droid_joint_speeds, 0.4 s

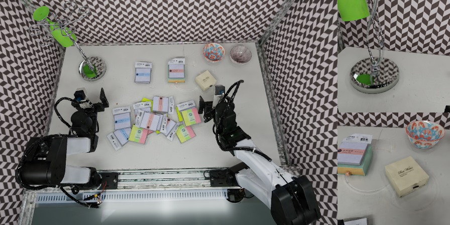R joints 22 63 25 13 15 8, 334 -218 143, 90 8 -44, 8 -100 -2, 95. L joints -2 90 14 72 -7 -2, 377 316 135, 99 10 -9, 10 -99 4, 95. Camera 3 -25 891, 34 0 -94, -2 -100 0

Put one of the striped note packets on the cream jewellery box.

[0.51, 0.34, 0.71, -1.17, -0.06, 0.32, 0.00, 0.00, 0.00, 0.00, 0.00, 0.00, 0.00, 0.00]
